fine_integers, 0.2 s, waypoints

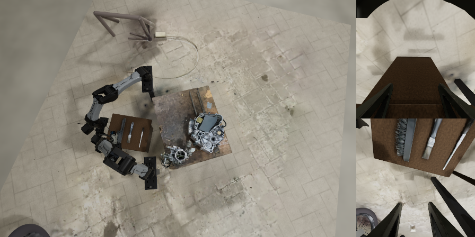R -223 -173 434, 5 -3 -100, 100 4 5, 52. L -372 32 257, 5 0 -100, 22 98 1, 91. Camera 180 -331 1798, 2 25 -97, 100 -7 0
-22310,-17273,43410,21343,22183,206,5172,-37178,3210,25691,3397,30744,90,9104

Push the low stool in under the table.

-23710,-20165,46217,21140,22889,79,5212,-37179,3210,25691,3397,30744,90,9140
